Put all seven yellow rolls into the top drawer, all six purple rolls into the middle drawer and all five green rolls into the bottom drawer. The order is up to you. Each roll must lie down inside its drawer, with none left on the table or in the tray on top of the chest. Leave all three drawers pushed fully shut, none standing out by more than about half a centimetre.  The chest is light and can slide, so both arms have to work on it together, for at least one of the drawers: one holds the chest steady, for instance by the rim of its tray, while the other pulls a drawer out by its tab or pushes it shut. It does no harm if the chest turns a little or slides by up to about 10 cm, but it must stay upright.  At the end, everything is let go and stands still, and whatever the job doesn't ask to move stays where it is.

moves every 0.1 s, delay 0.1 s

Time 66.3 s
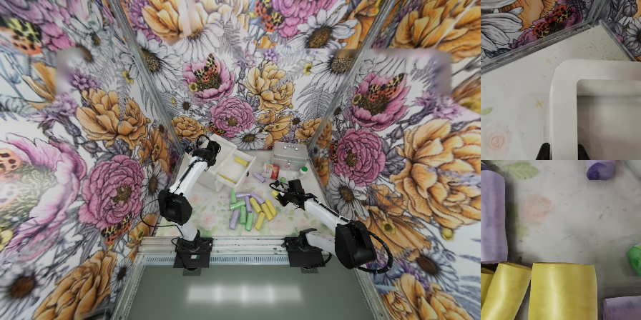C550 R562705350460580544574500567028 L435661379440568543549488586018

R462420513501490507490
R457425516500490508490
R453429519500490508490
R448433522502490509490
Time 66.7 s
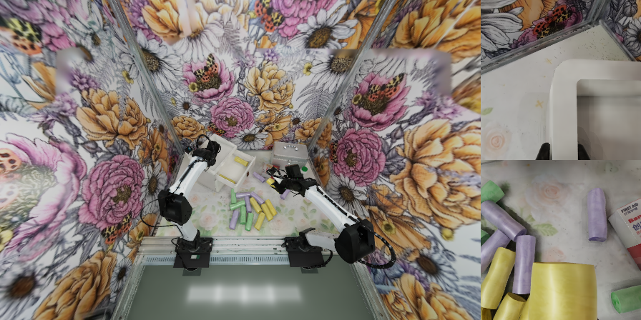C550 R550680358452576543567501574028 L435661379440568543549488586018

R444434525503490509490
R439439528504490510490
R436442531505490510490
R433451533505491510490
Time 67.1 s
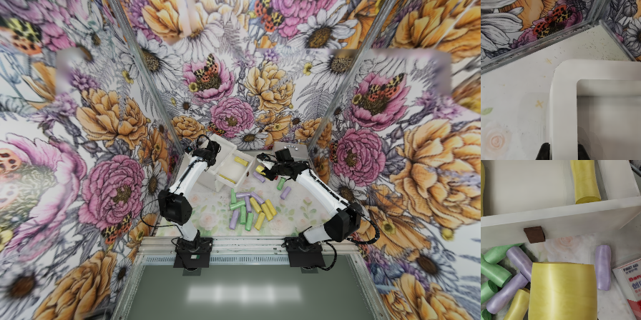C550 R534664367444572541560502580028 L435661379440568543549488586018

R431457535505491509490
R433469534505492509490
R437478532505493508490
R453489523504495507490
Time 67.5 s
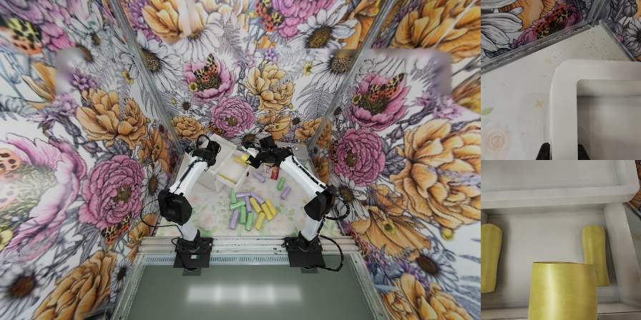C550 R509654382435566538552501586028 L435661379440568543549488586018

R464493517504496506490
R480490509503498506490
R488482506505498506490
R492476504506499507490
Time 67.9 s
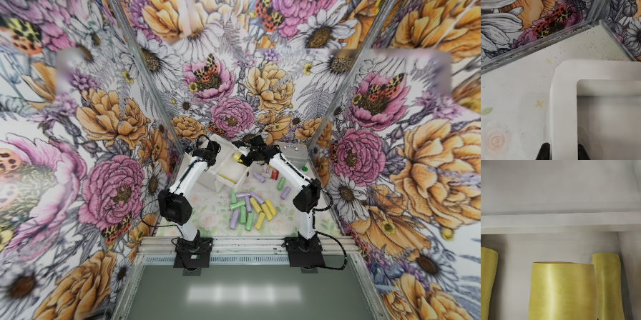C550 R500658386434566535549503587028 L435661379440568543549488586018

R493475503506498507490
R493476503506498507490
R494476502505498506490
R494478502505499505490
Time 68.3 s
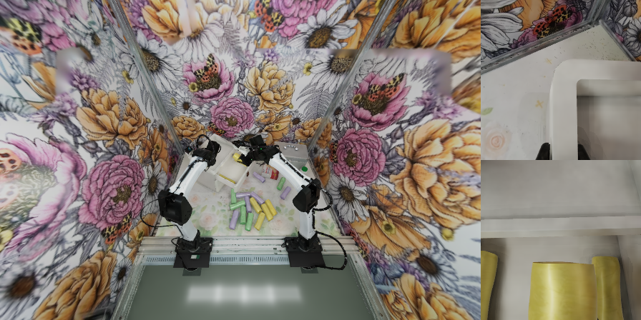C550 R499657387433565536549503587028 L435661379440568543549488586018

R496482501504499504490
R498492500
R500497498
R500499498
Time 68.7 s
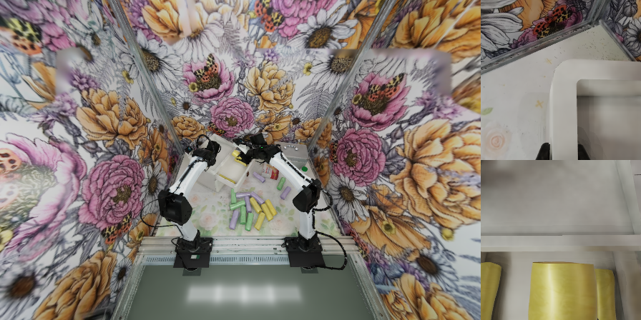C550 R498653388430561538548502588028 L435661379440568543549488586018

R501499498
hold
hold
hold
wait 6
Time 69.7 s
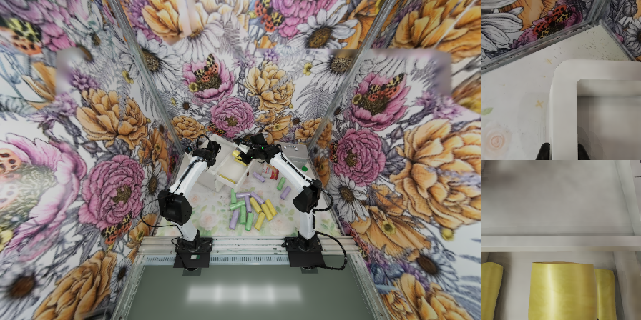C550 R498652387430560538548501588028 L435661379440568543549488586018

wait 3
R497507503497500496490
R494512506495500492490
R493526508493500488490
R494548508490500483490
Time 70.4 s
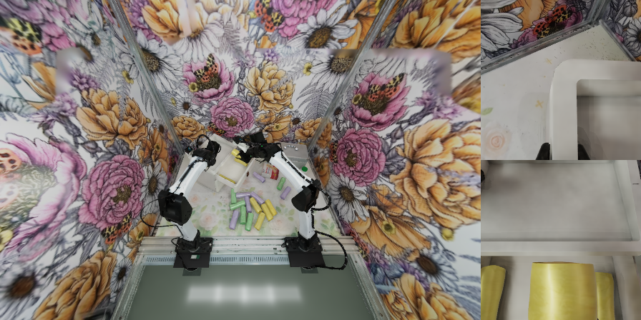C550 R496649388430560538548501588028 L435661379440568543549488586018

R499570504487500480490
R501576503488500481490
R503568502490500484490
R502557503493500486490
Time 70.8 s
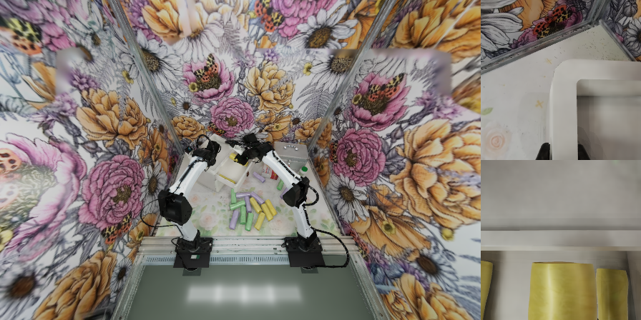C550 R494662389438572532548503588028 L435661379440568543549488586018

R501549504494500488490
R500547504494500489490
R501542503495500491490
R501536503496500492490
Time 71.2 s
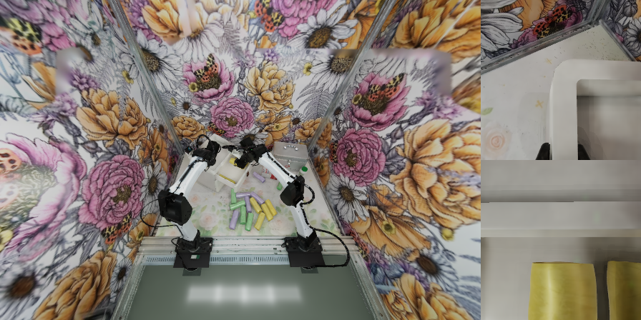C550 R494672389443577528548503588028 L435661379440568543549488586018

R502528502497500493490
R501526503498499494490
R501524503497499494518
R501522503497499495518
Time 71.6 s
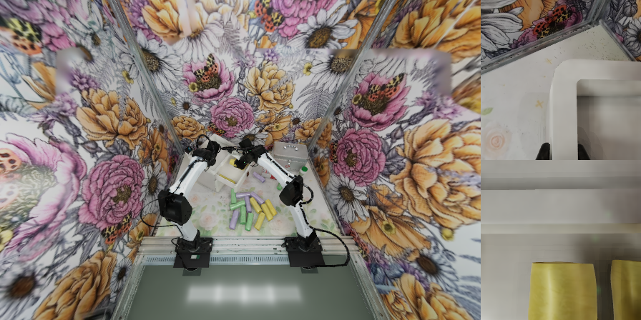C550 R494675389445579528548502588028 L435661379440568543549488586018

R502520503497500495514
R502516502497500495500
R504508501498500496500
R506501500499500497500
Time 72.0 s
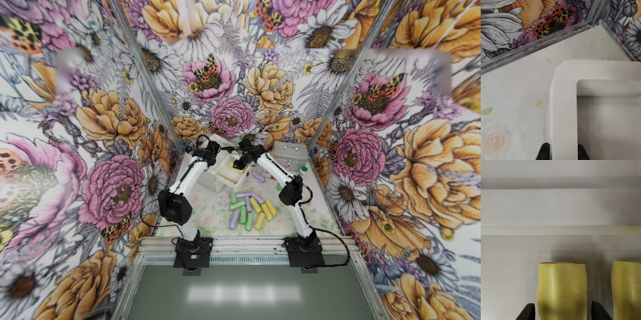C550 R493674389446579528548502588044 L435661379440568543549488586018

R510496497498500498500
R512488496499500499500
R514474496501500501500
R516460495502500504500
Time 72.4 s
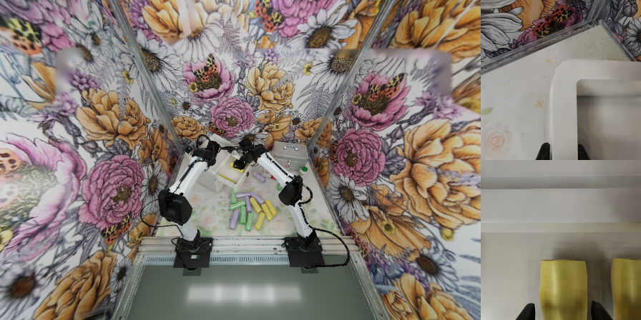C550 R494674389446580527548503588044 L435661379440568543549488586018

R517451492503499505509
R520450491503499505509
R526461480501499502505
R531474469
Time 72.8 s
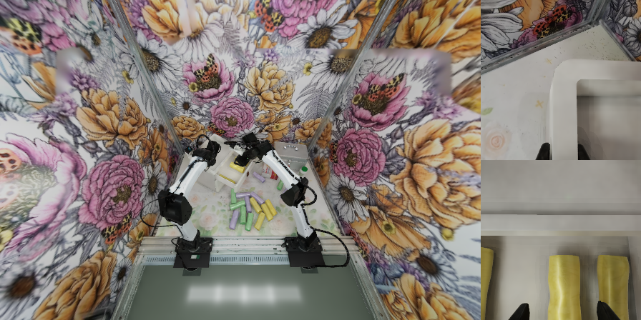C550 R497659386441575531548501588053 L435661379440568543549488586018

R536487458497499498500
R536491456
R535499455501496498500
R534505453502492496500
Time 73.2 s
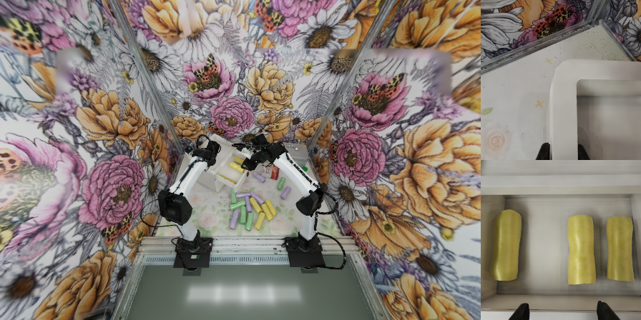C550 R508653372443577529548503588053 L435661379440568543549488586018

R536518446503478489500
R537528440504465483500
R536543436503452479500
R537556432501443476500
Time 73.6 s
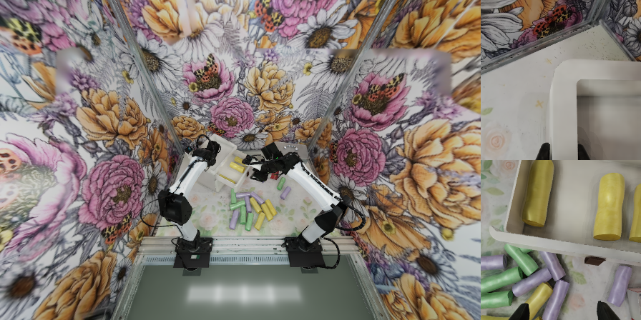C550 R520656354445581522529495595053 L435661379440568543549488586018

R534565433498437479500
R531568434496434483500
R527571437494432489500
R523571439492432494500
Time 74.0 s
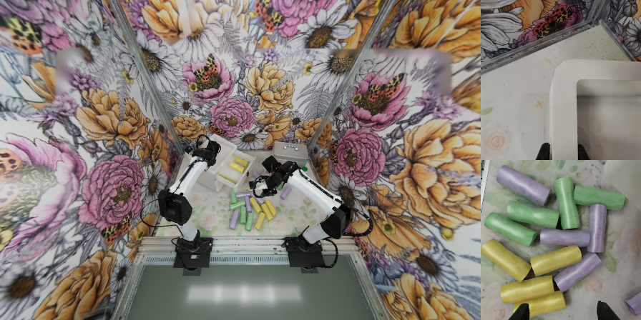C550 R530676336459591493472495596053 L435661379440568543549488586018

R516566447491439500500
R511563455490446503500
R505553468490459504500
R501542475491469505500
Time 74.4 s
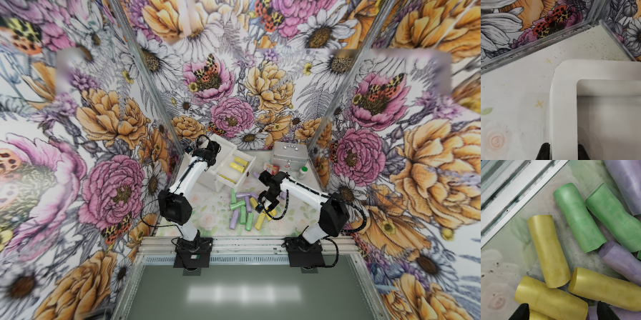C550 R535697321473591468425501566053 L435661379440568543549488586018

R499524484493480504500
R501513488494488502500
R503506490494494500500
R505505489492497498500
